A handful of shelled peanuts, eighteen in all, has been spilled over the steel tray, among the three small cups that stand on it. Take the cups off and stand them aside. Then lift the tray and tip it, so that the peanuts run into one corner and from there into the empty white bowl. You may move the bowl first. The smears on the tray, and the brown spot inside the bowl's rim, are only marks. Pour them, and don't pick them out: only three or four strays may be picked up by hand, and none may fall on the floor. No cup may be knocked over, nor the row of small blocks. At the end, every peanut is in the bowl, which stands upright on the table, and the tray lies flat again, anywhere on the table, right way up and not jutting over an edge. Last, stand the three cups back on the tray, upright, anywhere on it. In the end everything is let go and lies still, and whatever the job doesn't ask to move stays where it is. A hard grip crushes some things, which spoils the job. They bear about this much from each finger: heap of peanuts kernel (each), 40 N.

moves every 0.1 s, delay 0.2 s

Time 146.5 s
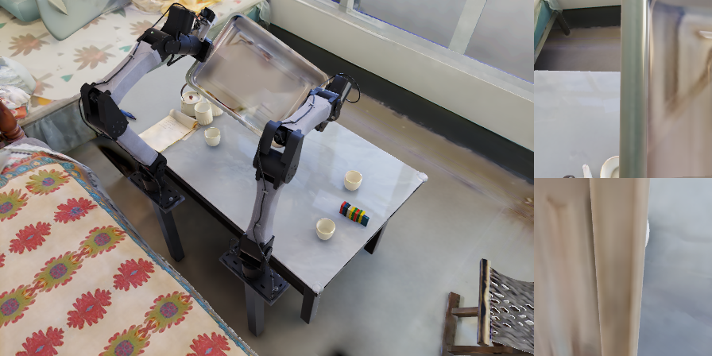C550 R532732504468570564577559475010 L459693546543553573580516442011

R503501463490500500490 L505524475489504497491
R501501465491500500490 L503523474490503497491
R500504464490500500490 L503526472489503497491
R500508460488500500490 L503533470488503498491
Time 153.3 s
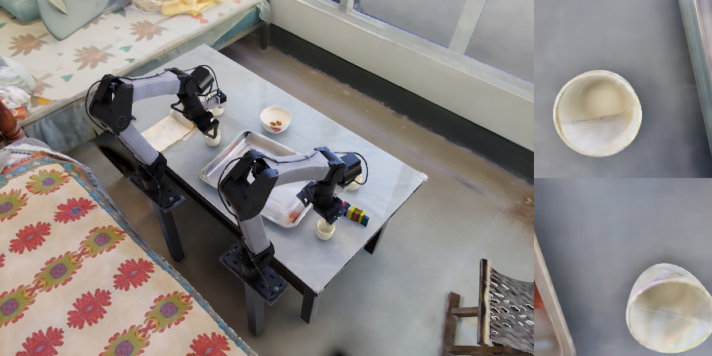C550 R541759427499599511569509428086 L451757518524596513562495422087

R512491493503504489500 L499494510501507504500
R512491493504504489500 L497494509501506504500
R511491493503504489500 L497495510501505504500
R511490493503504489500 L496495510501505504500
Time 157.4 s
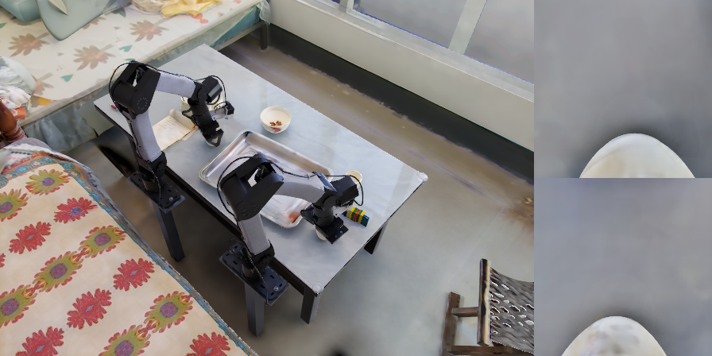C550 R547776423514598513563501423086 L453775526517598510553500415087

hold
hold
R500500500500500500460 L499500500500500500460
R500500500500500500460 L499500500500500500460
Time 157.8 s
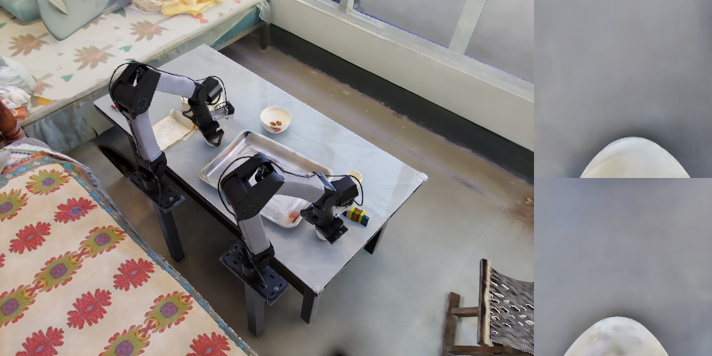C550 R547776423514598513563501423086 L454775526518598511553500415087

R500500500500500500460 L499500500500500500460
R500500500500500500460 L499500500500500500460
R500500500500500500460 L499500500500500500460
R500500500500500500460 L499500500500500500460
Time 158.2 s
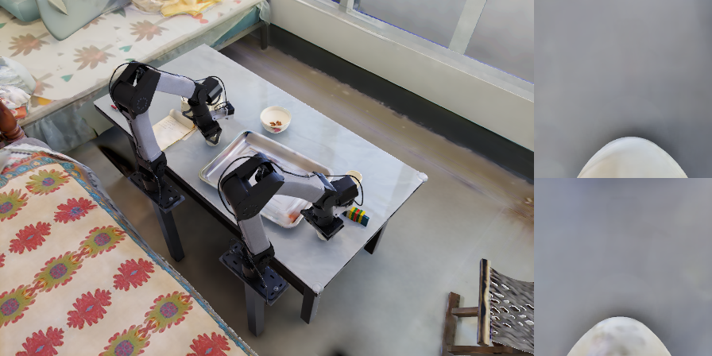C550 R547776423514598513563501423055 L453775526518598511553500415057

R500485500 L499486499
R500470500 L499473499
R496450504500498500490 L503452498500503500490
R492432508501495499490 L508433497501505499490
R478444515501493499490 L519439491503507498490
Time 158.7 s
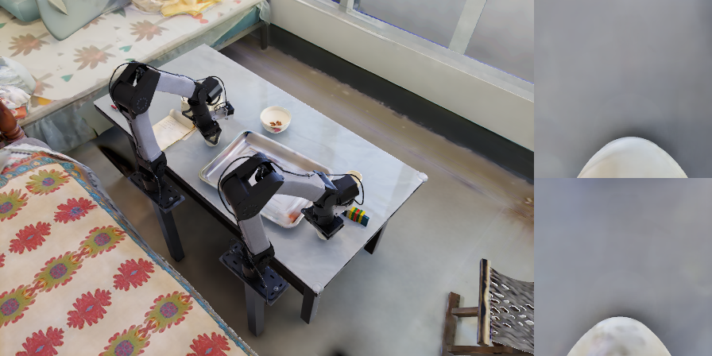C550 R547774423513598513563502423055 L453774525516598509553499415057

R465465518499493501490 L525457478501509499490
R455484518497493504490 L527476468498509501490
R457490518497495503490 L528484470498507502490
R463490519498497501490 L532485476500505500490
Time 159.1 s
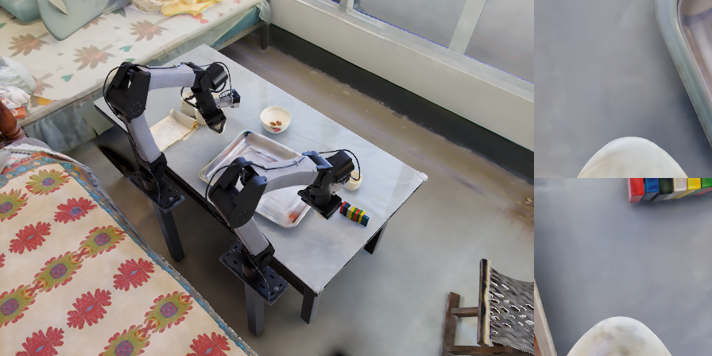C550 R543759432515597517571501430055 L460759522519598510546500411057

R466490520500498499490 L534488479501504500490
R479491511 L523492488
R480491512500501498490 L524493488500501500490
R478491515500500498490 L528492486500502499490
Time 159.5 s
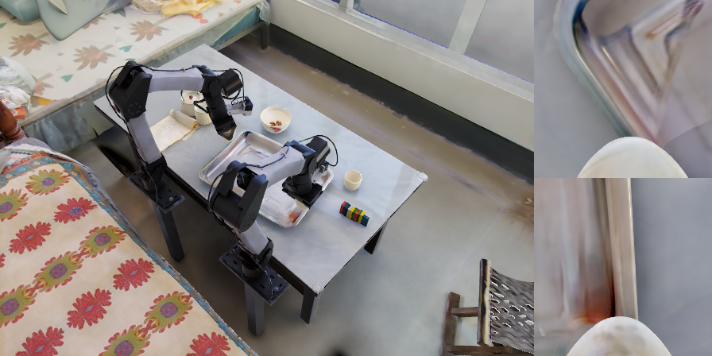C550 R529759441510598516578502437055 L470757512519598507536500407057

R470491522500497498490 L535491483501504499490
R480491516 L528491486501503498490
R487502514500501498490 L523502491501501498490
R490513514500502498490 L521513494501501498490
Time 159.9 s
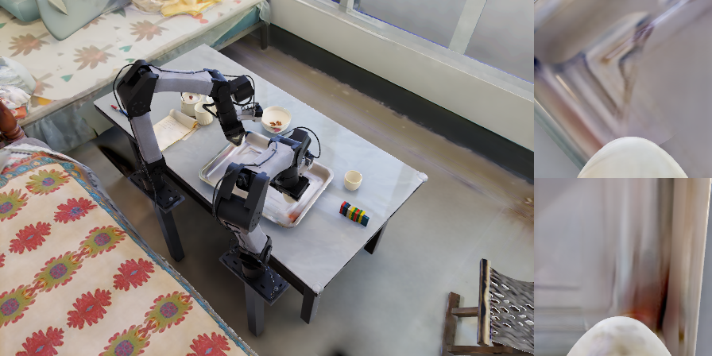C550 R520759447509598516581502442055 L478758506518598505531499405057

R487520516500500498490 L523521494
R492516512 L519517495
R500516507502502498490 L512516499
R506515506503503497490 L509514503502499497490
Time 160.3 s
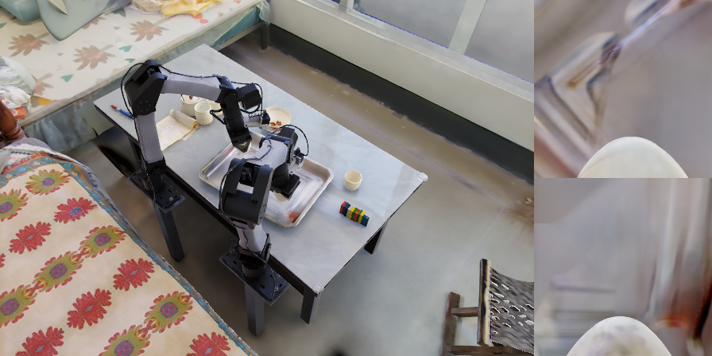C550 R514764450508599514582501443055 L483763502518598504529499404057

R506518504502502497490 L507516503502500498490
R505517503502501497490 L507515503
R506513504502501497490 L507512503
R506509505502501497490 L507509503502500498490
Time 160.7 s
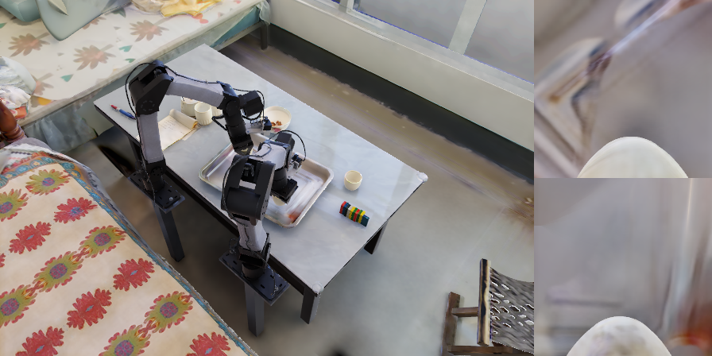C550 R513770451508599514582502442055 L484769502518598504529499404057

R506507505502501497490 L507508502
R505507503502501498490 L506507502
R504508502 L506508501
R504508501 L505508501
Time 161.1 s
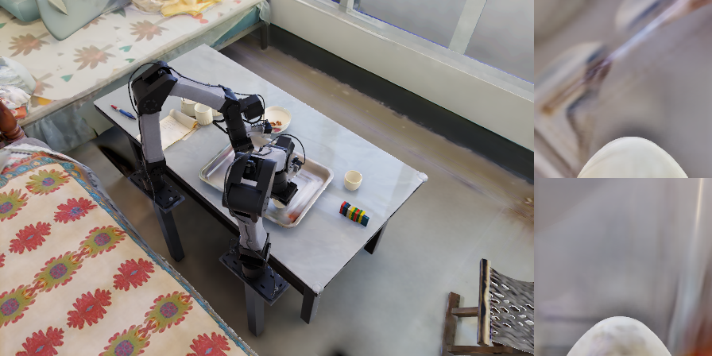C550 R513773451509599515582502442055 L485772502518598505529499404057

R504506502 L505505501
R504502502 L505502501
R504501501 L504501501
R504501499 L503501501
